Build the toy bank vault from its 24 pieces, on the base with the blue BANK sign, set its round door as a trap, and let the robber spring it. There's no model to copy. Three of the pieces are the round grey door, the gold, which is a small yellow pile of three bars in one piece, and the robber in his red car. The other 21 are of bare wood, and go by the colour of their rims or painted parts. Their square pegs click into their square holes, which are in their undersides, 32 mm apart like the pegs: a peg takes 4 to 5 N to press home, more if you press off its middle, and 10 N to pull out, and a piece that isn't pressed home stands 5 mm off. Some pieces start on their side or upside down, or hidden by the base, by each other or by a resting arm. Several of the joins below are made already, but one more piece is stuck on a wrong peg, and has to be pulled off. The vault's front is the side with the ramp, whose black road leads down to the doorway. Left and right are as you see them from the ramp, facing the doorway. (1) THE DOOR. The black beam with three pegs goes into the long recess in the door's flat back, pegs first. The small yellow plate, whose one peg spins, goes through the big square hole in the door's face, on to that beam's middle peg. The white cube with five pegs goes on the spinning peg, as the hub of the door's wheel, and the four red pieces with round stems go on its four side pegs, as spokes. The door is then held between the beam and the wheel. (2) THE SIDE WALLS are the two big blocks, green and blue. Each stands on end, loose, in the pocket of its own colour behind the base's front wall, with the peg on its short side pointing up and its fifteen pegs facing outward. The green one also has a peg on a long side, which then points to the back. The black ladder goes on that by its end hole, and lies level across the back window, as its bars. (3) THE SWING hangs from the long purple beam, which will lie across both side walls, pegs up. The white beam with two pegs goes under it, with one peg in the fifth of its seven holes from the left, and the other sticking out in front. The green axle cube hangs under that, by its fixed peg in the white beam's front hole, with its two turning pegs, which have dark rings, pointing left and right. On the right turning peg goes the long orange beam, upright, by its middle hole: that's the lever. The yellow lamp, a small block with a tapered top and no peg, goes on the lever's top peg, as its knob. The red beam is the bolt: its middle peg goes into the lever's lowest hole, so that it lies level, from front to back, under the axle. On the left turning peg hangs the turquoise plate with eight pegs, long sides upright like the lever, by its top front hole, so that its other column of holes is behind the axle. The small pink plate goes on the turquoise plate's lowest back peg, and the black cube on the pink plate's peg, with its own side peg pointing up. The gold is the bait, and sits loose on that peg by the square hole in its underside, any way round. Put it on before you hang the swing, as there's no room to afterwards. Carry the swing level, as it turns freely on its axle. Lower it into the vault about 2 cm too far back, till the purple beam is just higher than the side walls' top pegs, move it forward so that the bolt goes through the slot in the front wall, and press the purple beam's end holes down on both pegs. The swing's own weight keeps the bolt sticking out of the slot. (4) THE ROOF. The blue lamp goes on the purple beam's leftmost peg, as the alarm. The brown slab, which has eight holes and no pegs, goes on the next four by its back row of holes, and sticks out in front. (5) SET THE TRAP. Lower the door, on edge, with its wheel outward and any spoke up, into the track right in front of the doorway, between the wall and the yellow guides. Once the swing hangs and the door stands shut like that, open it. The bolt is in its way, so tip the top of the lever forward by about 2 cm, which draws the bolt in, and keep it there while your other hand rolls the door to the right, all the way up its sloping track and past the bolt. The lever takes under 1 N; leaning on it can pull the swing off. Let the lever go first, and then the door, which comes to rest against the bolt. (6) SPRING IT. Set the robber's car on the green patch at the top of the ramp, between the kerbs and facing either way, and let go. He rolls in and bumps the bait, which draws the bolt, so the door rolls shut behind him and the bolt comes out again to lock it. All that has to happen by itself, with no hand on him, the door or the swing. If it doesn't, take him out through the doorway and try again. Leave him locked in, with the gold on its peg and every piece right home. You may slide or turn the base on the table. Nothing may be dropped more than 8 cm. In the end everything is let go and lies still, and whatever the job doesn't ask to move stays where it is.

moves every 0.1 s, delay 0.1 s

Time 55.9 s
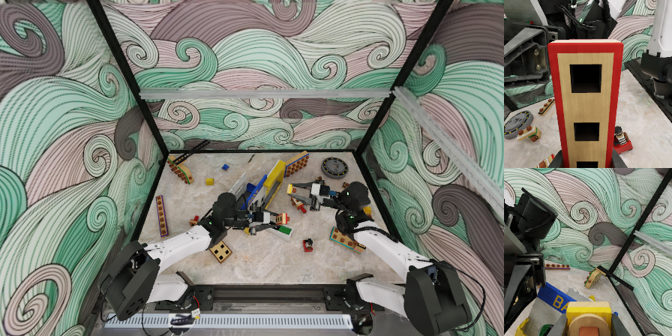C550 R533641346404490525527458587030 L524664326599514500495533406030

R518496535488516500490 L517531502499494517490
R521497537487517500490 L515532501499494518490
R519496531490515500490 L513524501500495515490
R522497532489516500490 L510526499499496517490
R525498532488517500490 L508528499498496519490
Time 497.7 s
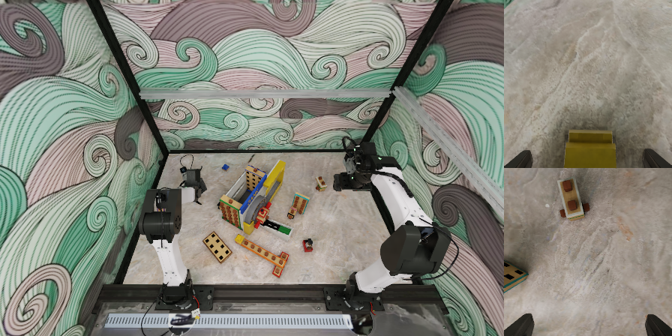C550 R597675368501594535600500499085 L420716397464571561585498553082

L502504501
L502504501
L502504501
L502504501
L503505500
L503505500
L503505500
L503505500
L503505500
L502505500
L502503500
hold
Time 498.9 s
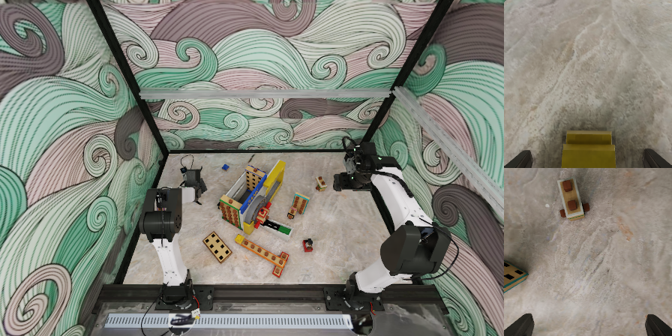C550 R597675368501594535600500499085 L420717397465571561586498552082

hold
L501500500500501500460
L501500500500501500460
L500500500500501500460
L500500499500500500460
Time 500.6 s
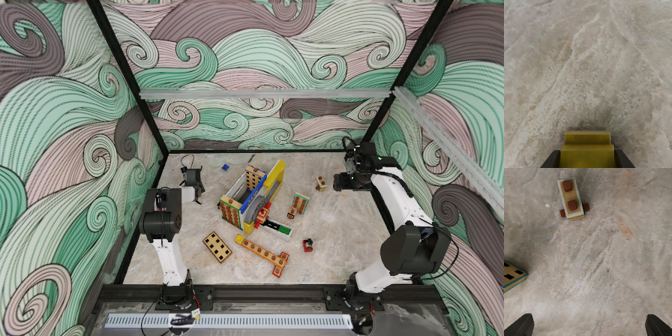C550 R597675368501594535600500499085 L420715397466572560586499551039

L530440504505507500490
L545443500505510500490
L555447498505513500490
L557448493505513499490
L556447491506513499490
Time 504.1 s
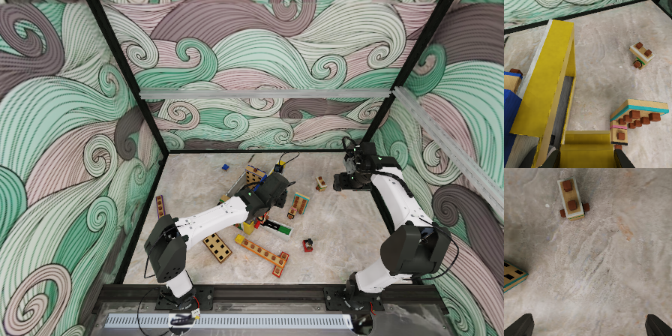C550 R597675368501594535600500499085 L527671362537563568591491459039

L531525493498503501490
L530527493498503502490
L526519494
L525518493500502500490
L525519492500503500490
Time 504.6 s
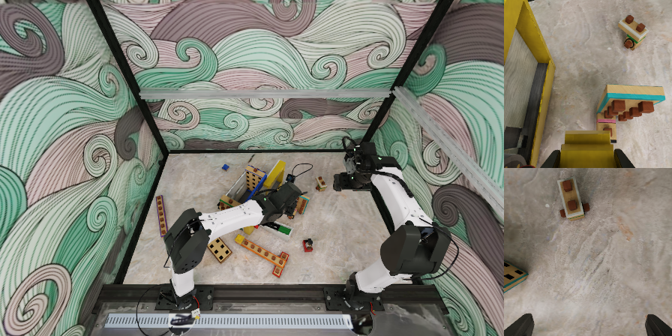C550 R597675368501594535600500499085 L537685359537569563589495454039

L525521493499503501490
L523523493499502501490
L517514495
L515510495500501499490
L514507496501501499490
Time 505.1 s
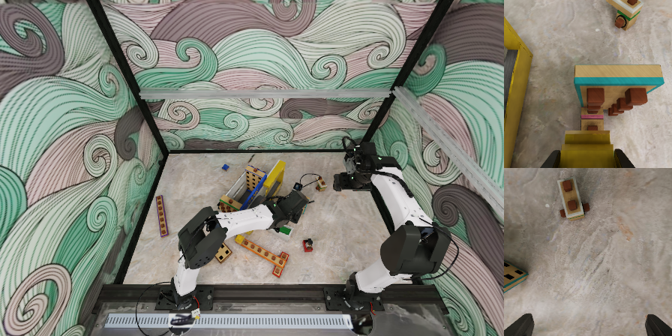C550 R597675368501594535600500499085 L543695357536572560587497451039

L513506497
L510507499
L507506501
L506503502
L504505503
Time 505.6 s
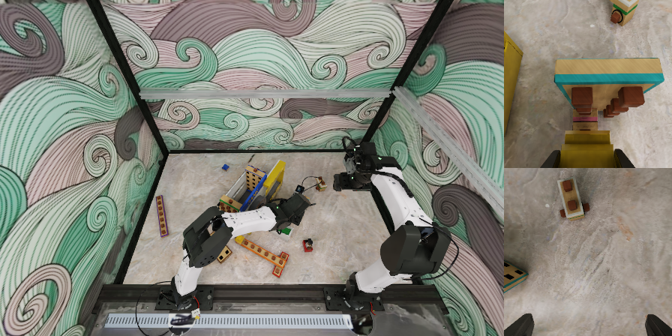C550 R597675368501594535600500499085 L545698357537572559587497450039

L503507503
L502508502
L501509501
L501510502
L500510502
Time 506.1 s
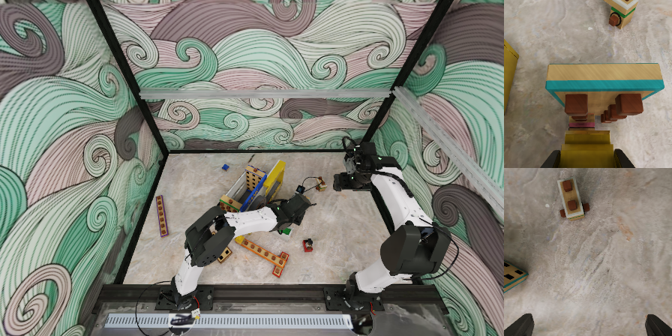C550 R597675368501594535600500499085 L546699358538570560586496450039

L499509501
L498508500
L498506500
L498506499
L497507499
L497506499
L497507499
L497507499
L497507499
L497507499
L497507499
L497507499
L497506499
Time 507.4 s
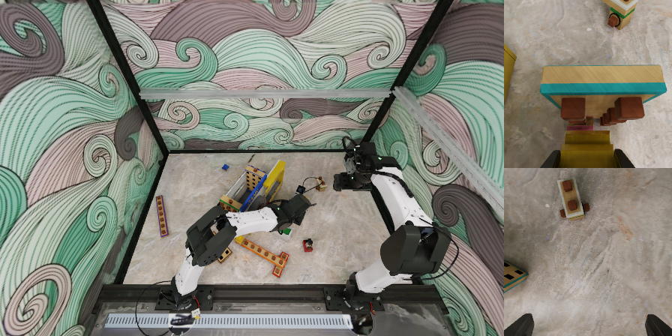C550 R597675368501594535600500499085 L547701358538570560586496450039

L498504500
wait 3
L499503501
L499505502
L499506503
L499507504499499501490
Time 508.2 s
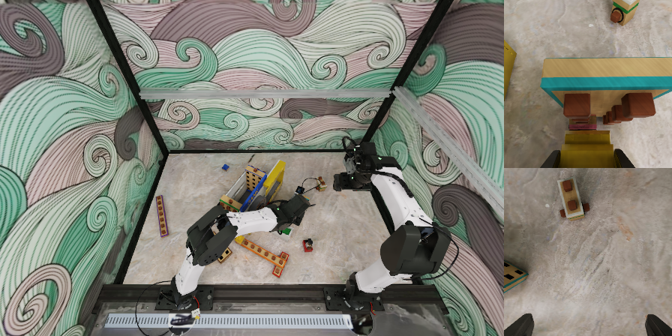C550 R597675368501594535600500499085 L546702359538571560586497450039

L499506504
L499505505
L501501503
L502498502
L503497501
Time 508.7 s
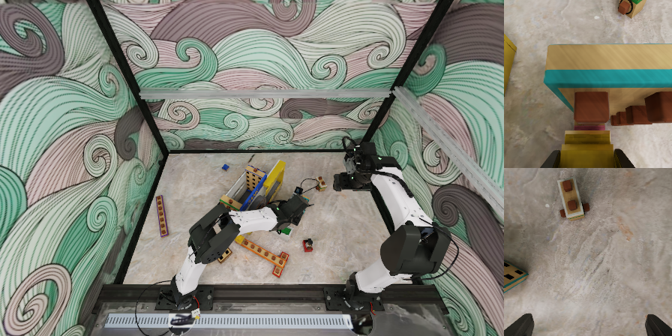C550 R597675368501594535600500499085 L545705360536572559587497451039

L503497501
L502497501
L502497501
L502497501
L502497501
L502497501
L502497501
L502497501
L502497501
L502497501
L501497500
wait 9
L501500499
L502501497501501500490
L502501498
hold
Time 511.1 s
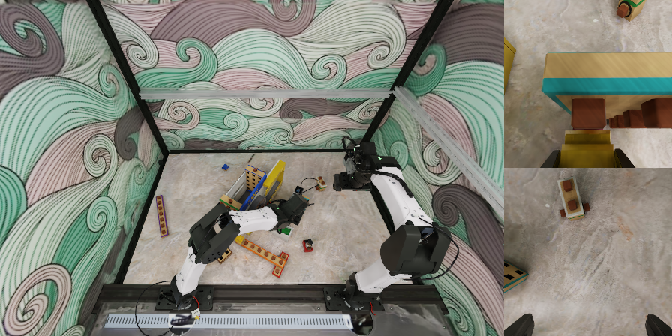C550 R597675368501594535600500499085 L546705361537571560587497450039

hold
L499502499
L499502499
L499502499
L499502499
L499502499
L499502499
L499502499
L499502499
L499502499
L499502499
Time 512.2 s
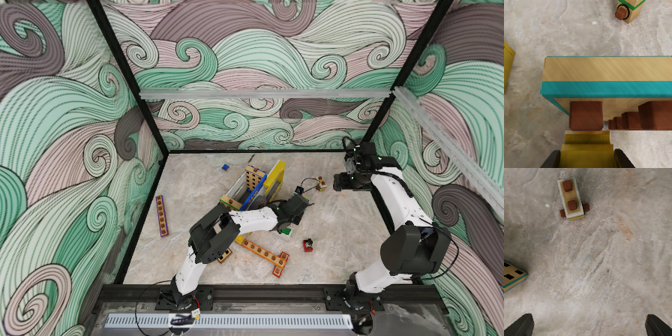C550 R597675368501594535600500499085 L546705361537571560587497450039

L499502499
L499502499
L499501499
hold
hold
L499502499
L499503498
L499502498
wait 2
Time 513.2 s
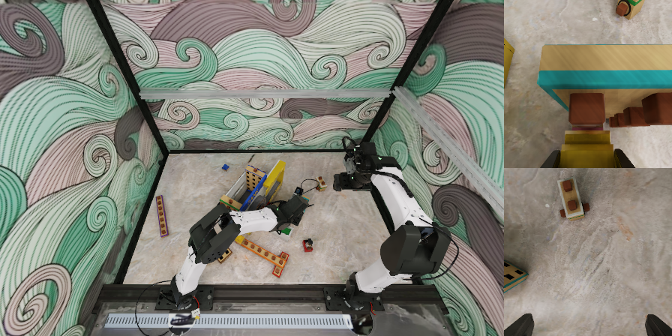C550 R597675368501594535600500499085 L546706360537571560587497450039

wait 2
L500500501
L500501501
L500502501
L500504501
L500506501
L500507501
L500508501
L499509500
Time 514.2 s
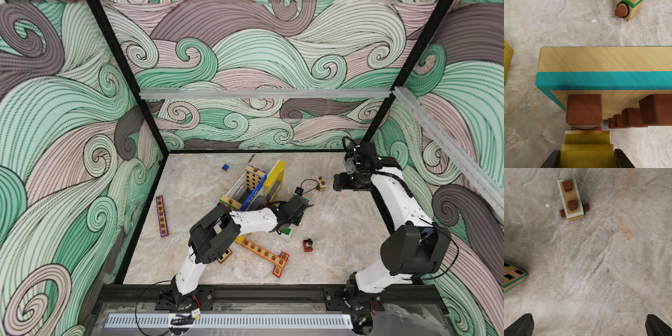C550 R597675368501594535600500499085 L546705360538570560587497450039

L499509500
L499509500
L499508500
L499509500
L499509500499500502490
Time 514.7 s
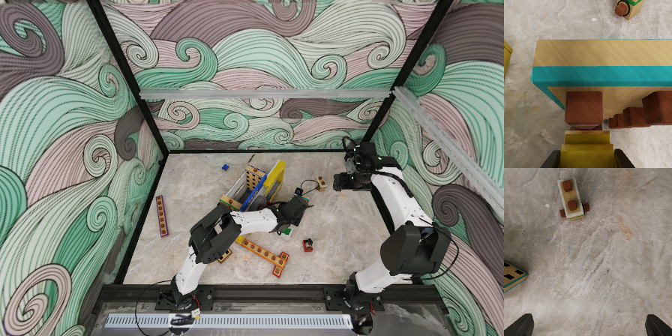C550 R597675368501594535600500499085 L546706360538570560587497450039

L499509500
L499508500
L499506500
L500506500
L500506500
L500505501
L500504501
L500504501
L500504501
L500504501
L501504501
L500504501
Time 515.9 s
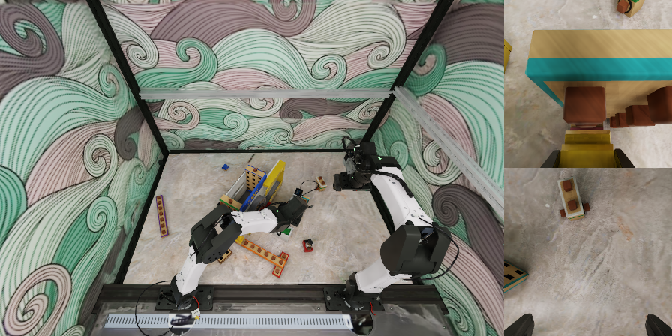C550 R597675368501594535600500499085 L546708360537571560587497450039

L500503501
L501499501
L501498501
L501498501
hold
L501498501
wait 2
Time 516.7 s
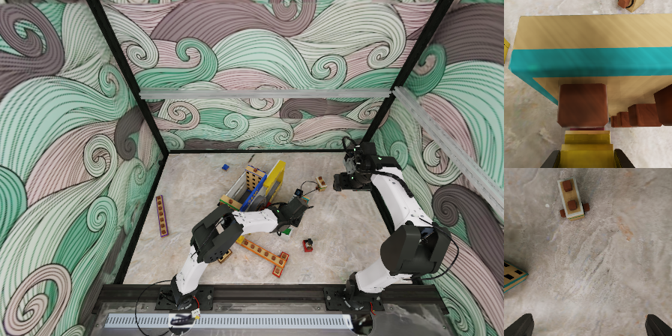C550 R597675368501594535600500499085 L546709360536572560587498450039

hold
hold
hold
L500500500500500499523
L500500500500500499523
L500500500500500499521
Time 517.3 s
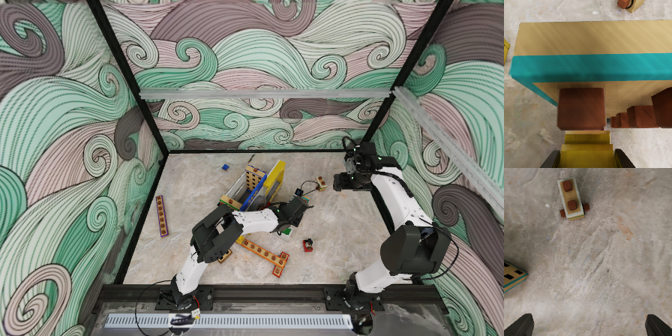C550 R597675368501594535600500499085 L546708360536572560587498450050

hold
hold
hold
hold
hold
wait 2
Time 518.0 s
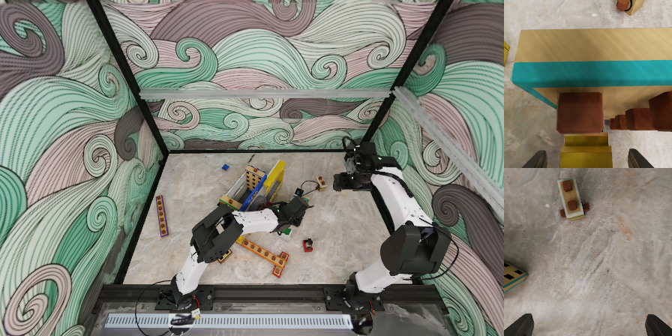C550 R597675368501594535600500499085 L546708361537571560587498450060

L499502499
L499502499
L499502499
L499502499
L499502499
L499501499
L499501498
L499501498
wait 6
R500502502502499500490 L497494495
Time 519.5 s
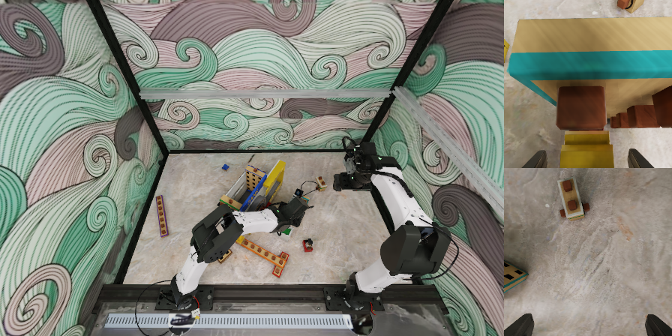C550 R597675368501594535600500499085 L546709360537571560587498450060

R499504503505499501490 L494488489
R499508504508498501494 L489477482
R499507505512497501500 L488464476
R499503509516497501500 L489451477503499496514
R499501513518496502500 L488447481504498495514
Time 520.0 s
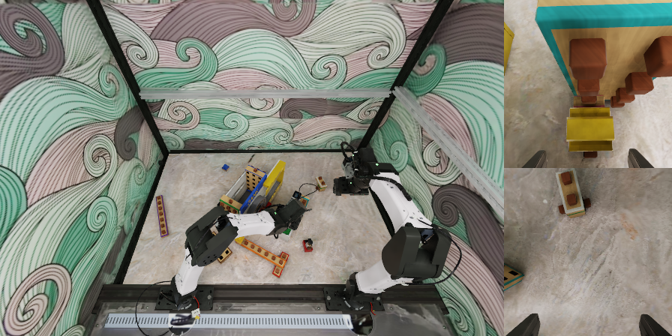C550 R597680367500593537600500500076 L542705355537572558586498449063

R499499515518496502500 L487455487503497496508
R498500517518496502500 L484457490503497497500
R497499517518496501500 L483458491503497497500
R497499517519496501500 L482455490504497496500
R498495515516496501500 L486465493504497497500
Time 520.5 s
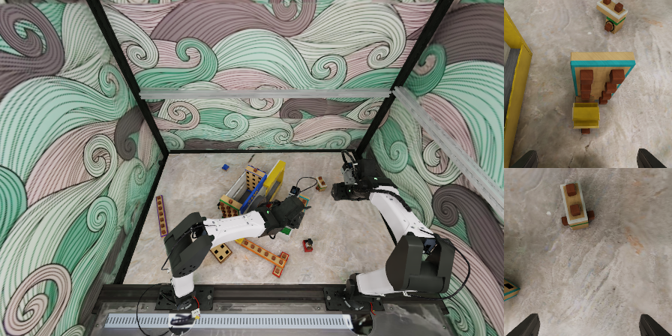C550 R596686369496586551600502503076 L539686350543567561586492449074

R499494515516496501500 L486465493504497497500
R499494516517496501500 L484465493504497497500
R498498514518496501500 L480459492504497496500
R498495512515496501500 L484464494504497496500
R498493514516496501500 L482462494504497495500
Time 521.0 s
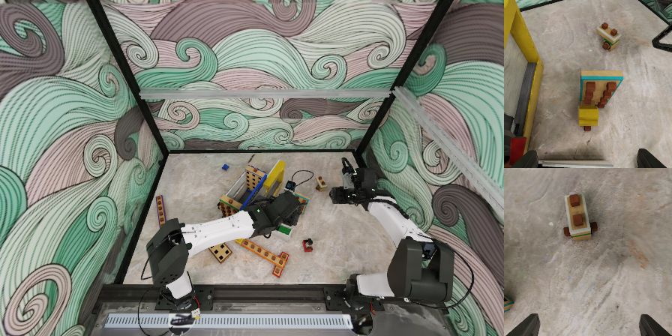C550 R596691370494579561600503506076 L534672348547560565585489449074

R498492516517496501500 L480464494504496495500
R498496514517496501500 L476460494504496495500
R498493512515497501500 L480467496504496496500
R499491513516496501500 L476467497504496496500
R498490514517496501500 L472469498503495496500
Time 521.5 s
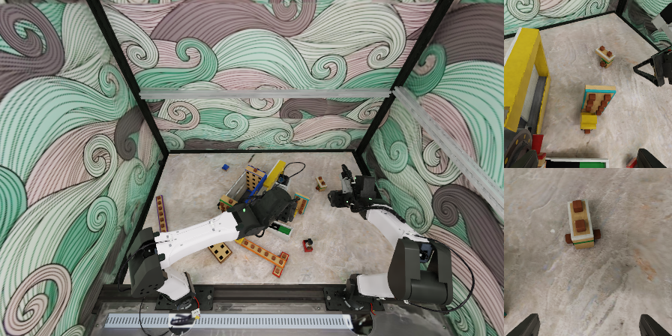C550 R596694372491573568600504509076 L529660346550555567585485449074

R498493513517496501500 L467464498504495495500
R498491512515496500500 L473471499503495496500
R498491513515496500500 L468477505502493497500
R499492513515496500500 L463484509501492499500
R498497512515496500500 L455484512501491499500
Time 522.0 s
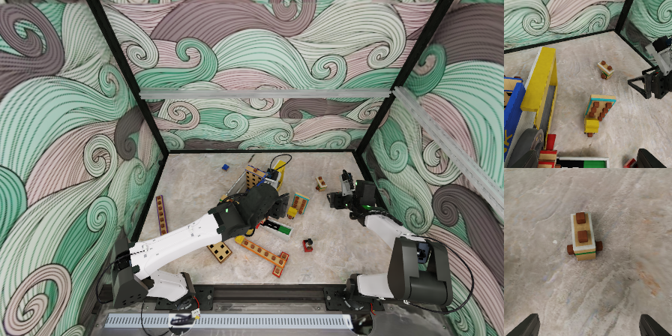C550 R595696374488564576599504512076 L521650345551549571586481452074

R498497510512497500500 L465486507501493499500
R498497511512497500500 L466492508501494500500
R499495511513497500500 L465501511499494502500
R499499511514497501500 L457506517498492504500
R499498509511497500500 L469503511499494503500
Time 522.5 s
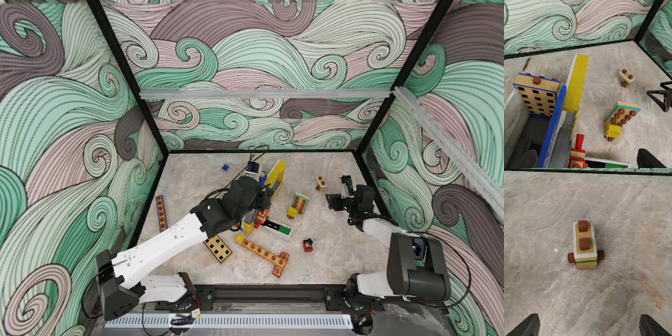C550 R595698375486556582599504514076 L506647351543548577590480462074

R498496509512497500500 L472504509498495503500
R498493510514497500500 L470509511497495504500
R498497509514497501500 L462514516496493505500
R499496508511497501500 L470510511497495504500
R499493509512497500500 L473511508497496504500
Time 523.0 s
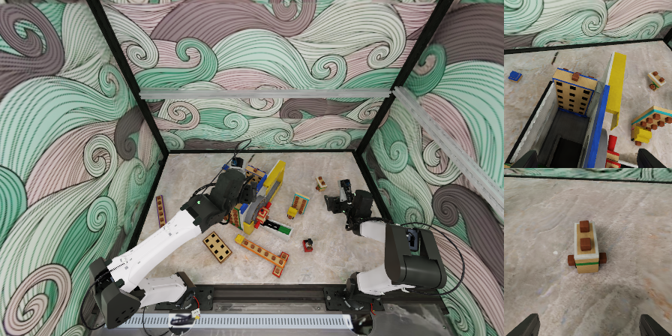C550 R595702377484549586599504516076 L493651358532553579595483474074

R498491510513497500500 L472512509497496504500
R498496508512497500500 L464516513496494504500
R498496506510497501500 L473511509497496504500
R499493507511498501500 L474512507496496503500
R499492507511498500500 L473515507495496503500
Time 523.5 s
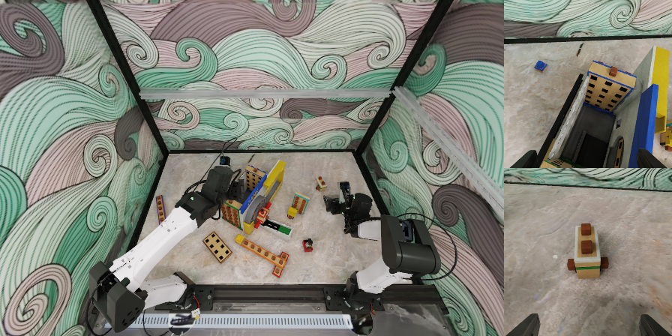C550 R595704379482541589598503519076 L481657363522558578597485483074

R498496506511498501500 L465521510493494504500
R498495505509498501500 L474517507494496504500
R499494505509498501500 L476518505494496503500
R499492506510498501500 L473522505493496503500
R499495506509498501500 L464527507492494503500
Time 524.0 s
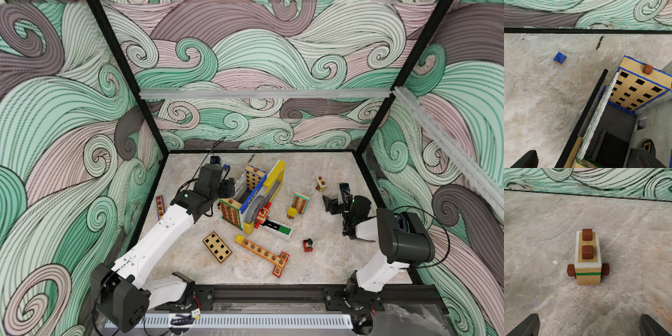C550 R594705380480535591598502520076 L470662366515563577599487492074

R498496504507498501500 L474521505494496503500
R498494504508498501500 L476521503494497503500
R498494504508499501500 L473520503494496502500
R498497504507499501500 L464524504493494502500
R499497503506499501500 L473518504494495502500
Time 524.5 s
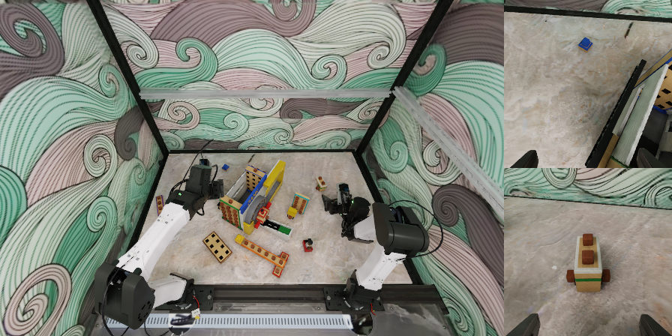C550 R594706382479530593598501522076 L455672368504570571599489504074

R498495505506499501500 L476518502495496501500
R496495508506498501500 L473518501495496500500
R495497510506498501500 L464523499494494500500
R496495510506499501500 L473517500496496501500
R496492512506499500500 L476516500497497500500
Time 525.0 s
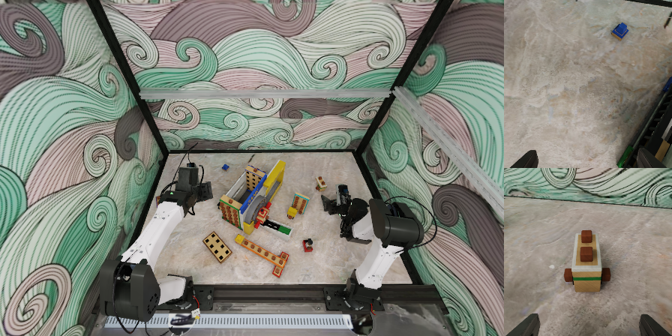C550 R594709383479529593598501522076 L442680368497576565598491516074

R495491514505499500500 L474516499498497500500
R494492517505499500500 L464519498497495500500
R496495513504499500500 L474515499497496500500
R497498508 L475514499498497500500
R499497504 L474515497499497500500
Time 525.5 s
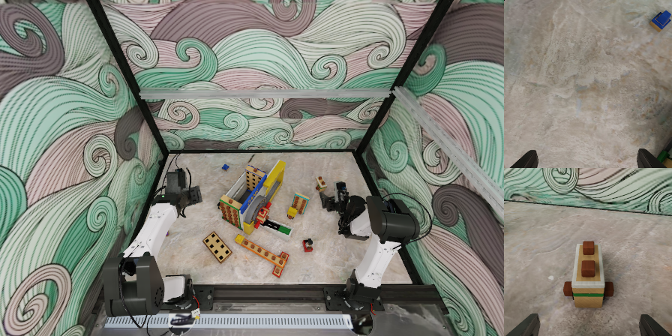C550 R593708387477527594597501523076 L432686366493579562597491523074

R499495504503501501500 L465520494499495500500
R499494504503500501500 L474515496499497500500
R499494504503500500500 L475513496501498501500
R499494504503500500500 L473513496503498501500
R499494504503500500500 L466517492503497502500
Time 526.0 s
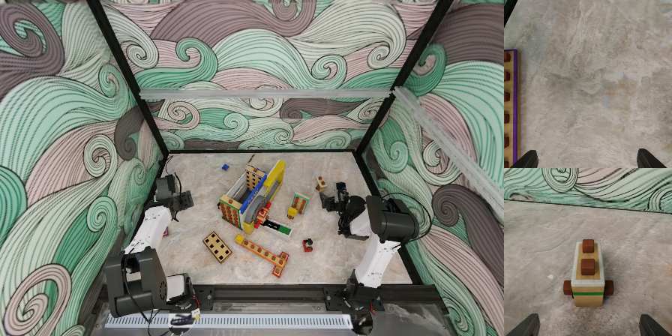C550 R593708387478527594597501523076 L420693363489580559595491531074

R499494504503500500500 L464516490504497504500
R499494504503500500500 L465513492506498505500
R499494504503500500500 L470509495507499505500
R499494504503500500500 L470507494508500507500
R499496502 L471506495509500508500
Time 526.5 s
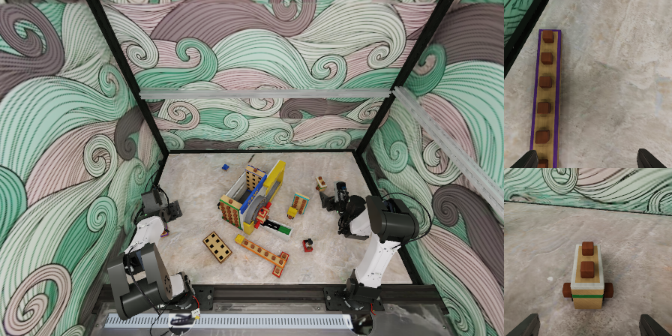C550 R593707388477526594597501523076 L405703355481579559592493539074

R499498501 L476504497507501507500
L479502500507501507500
L481500503507502506500
L484503501505501505500
L488505504504501504500
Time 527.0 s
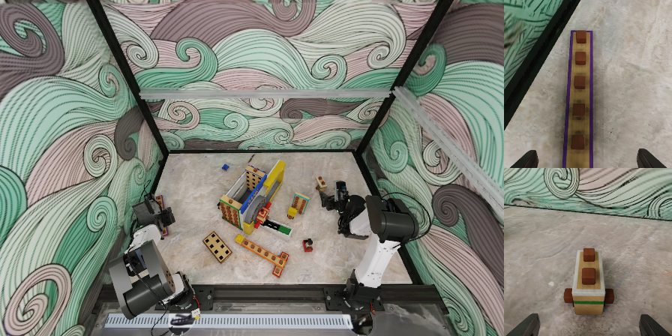C550 R592706388477524594597500523076 L397707352475574562591496541074

L492504509504502503500
L493504511503502503500
L494502509503502502500
L495500509502501502500
L496501509502501502500
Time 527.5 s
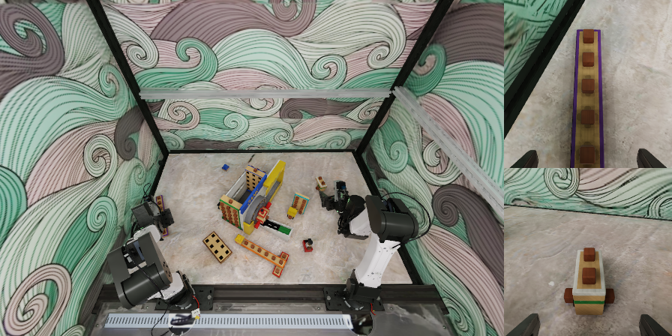C550 R592707388477524594597501523076 L395710354474573563591497541074

L496502510
L496502510
L496499508
L496496508502501502500
L496494507502501502500
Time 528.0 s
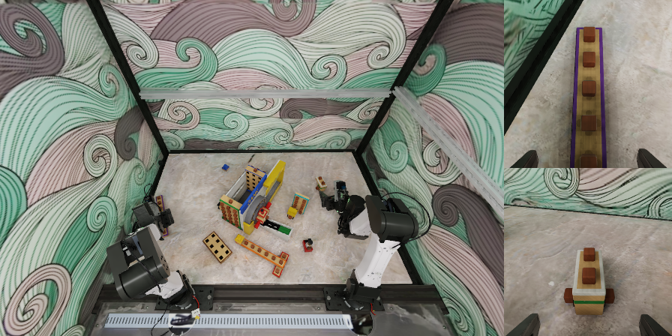C550 R592707388477524594597501523076 L394712355474573563591497541074

L497495506
L497495506
L497495506
L497495506
L497495506
L497495506
L497495506
L497495505
L498495505
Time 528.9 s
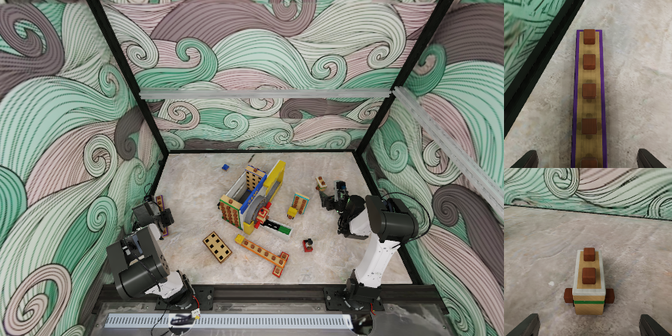C550 R592707388477524594597501523076 L394712355473572564591498541074

L499496503
L499497503
L499497503
L499497503
L499497503
L499497503
L499497502
L500498502
hold
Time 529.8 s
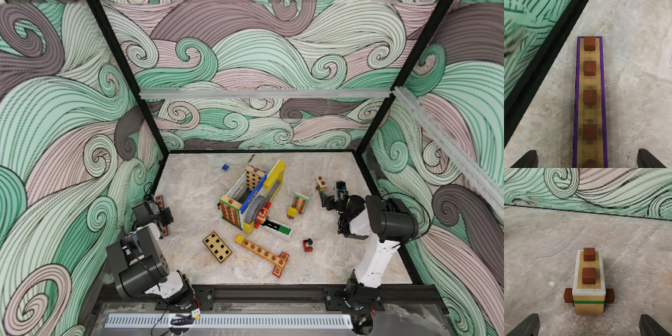C550 R592707388477524594597501523076 L393711356473572564591498540074

hold
R499502504 L499503504
R498504509 L498506508
R497504514 L498509511501501500500
R497501518 L498509512
R498499519 L497508513
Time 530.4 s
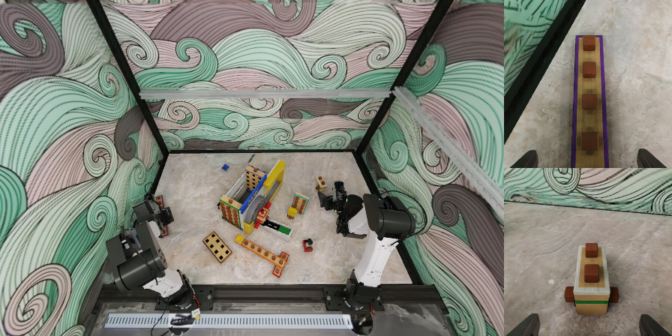C550 R591709390477526594597501524076 L393714358474572564592498540074

R498500518 L496506513
R499501516 L496505512
R499500511 L497502508
R500501509 L498502507
R500501509 L498502507
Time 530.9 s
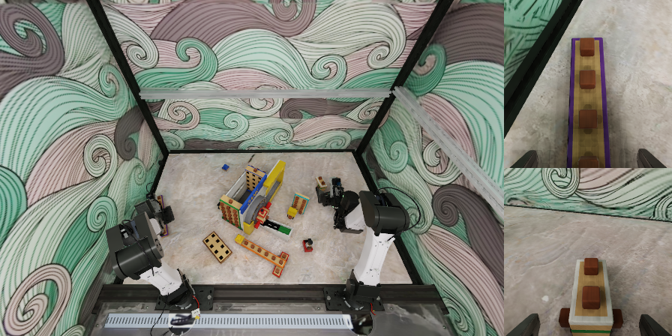C550 R590709395477524594597500524076 L391717361474572565592498539074

R499502510 L499504507
R499502510 L499505505
R499503509 L499504504
R500504507 L499503504
R500504506 L499503504
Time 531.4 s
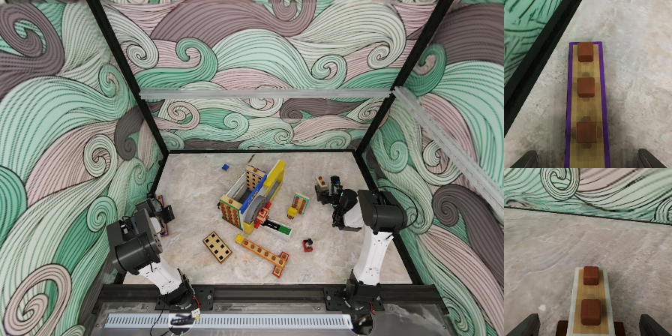C550 R589709398477523594597500524076 L391719364474571565592498539074

R500503504 L499502502
R501502504
R501501503
R501501503
R501501503
R501501503
R501501503
R501501503
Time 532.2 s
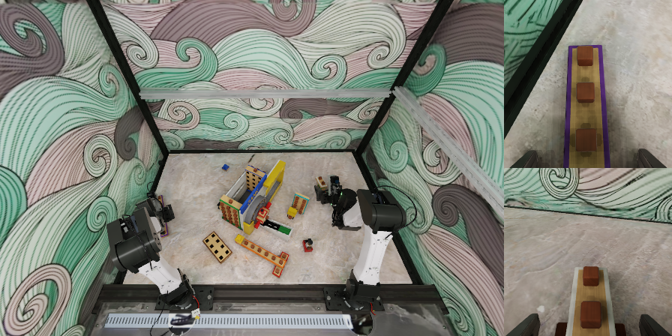C550 R589710398477524594597500524076 L390719364474571566592498539074

R501501503
R501501503
hold
hold
R500501500499500500460 L500500500500500500460
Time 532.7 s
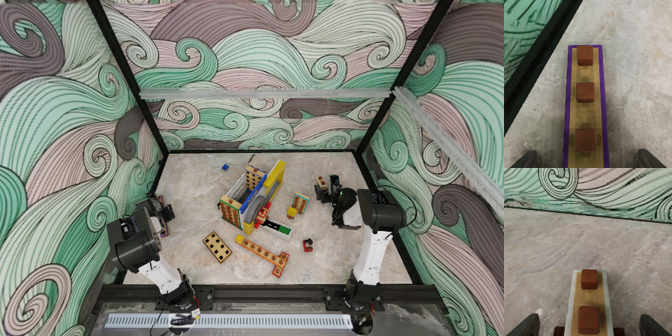C550 R589710399477524594597500524076 L391719365474571566592497539074

R501501500499500500460 L500501499500500500460
R501500500500500500460 L500501499500500500460
R500499500500500500463 L500501499500500500464
R501499500500500500466 L501501499500500500469
R501499500500500500467 L501501499500500500469
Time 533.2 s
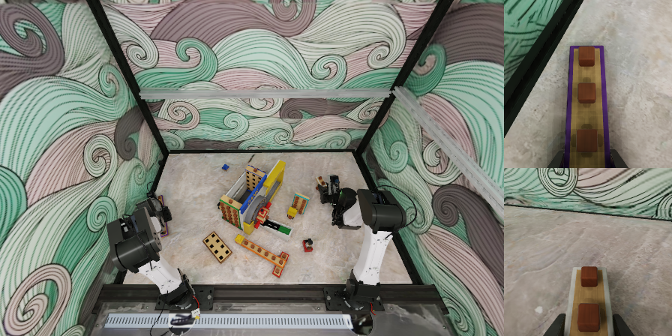C550 R589711399477525594597501524034 L391719365474571566592498539031

R500499500500500500467 L501501499500500500469
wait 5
L501501498
L501501498
L501501498
L501501498
L501501498
L501501499
L501501498
L501501498
L501502498499500499522
L501502498499500499522
